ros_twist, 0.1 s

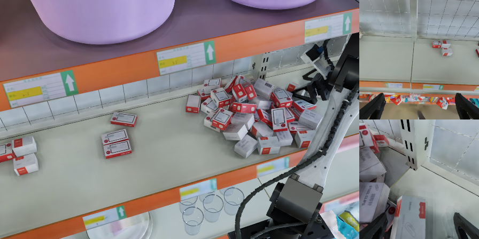R 387 -598 33, 67 48 -57, 58 -82 -1, 89. L 109 354 239, 85 0 -53, 2 -100 4, 93. Camera -244 3 737, 64 -22 -73, -33 -94 0

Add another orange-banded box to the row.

right_twist: {linear: {x: -0.001, y: -0.005, z: 0.001}, angular: {x: 0.00, y: -0.05, z: 0.01}}
right_gripper: {position: 0.090}
left_twist: {linear: {x: 0.000, y: 0.000, z: 0.000}, angular: {x: 0.00, y: 0.00, z: 0.00}}
left_gripper: {position: 0.093}
